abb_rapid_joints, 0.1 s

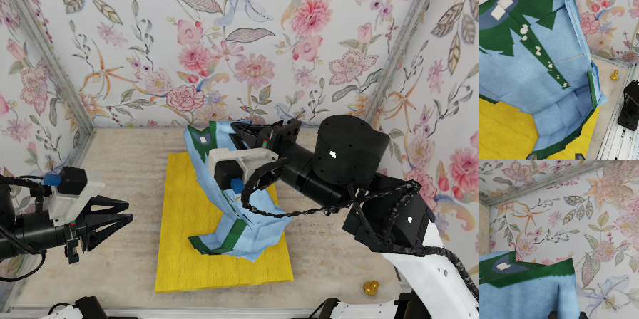R joints 56 70 111 -45 9 -71, 198 -60 552, 68 73 -6, 27 -17 95, 12. L joints -46 51 97 -68 13 5, 107 131 447, 46 -81 -36, -87 -49 0, 24. Camera -133 -64 877, 64 0 -77, 0 -100 0
T_ROB_R: MoveAbsJ [55.9,69.8,111.1,-45.1,8.5,-71.1], vmax, fine, tool0;
T_ROB_R: g_MoveTo 11.7;
T_ROB_L: MoveAbsJ [-45.9,50.7,97.0,-68.2,13.4,4.7], vmax, fine, tool0;
T_ROB_L: g_MoveTo 23.7;

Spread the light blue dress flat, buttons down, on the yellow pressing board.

T_ROB_R: MoveAbsJ [50.4,73.0,112.7,-42.5,-10.9,-71.5], vmax, fine, tool0;
T_ROB_R: g_MoveTo 7.6;
T_ROB_L: g_MoveTo 25.0;
